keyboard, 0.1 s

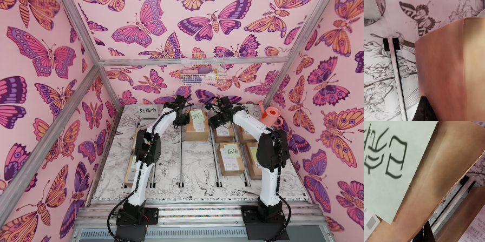R 162 762 575, -43 84 33, 77 15 62, 0. L 13 786 600, 31 90 29, 95 -29 -12, 0. Camera 887, -1 78 62, 100 1 0

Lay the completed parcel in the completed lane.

R> a2 r4 s1 L> a6 r5 s2
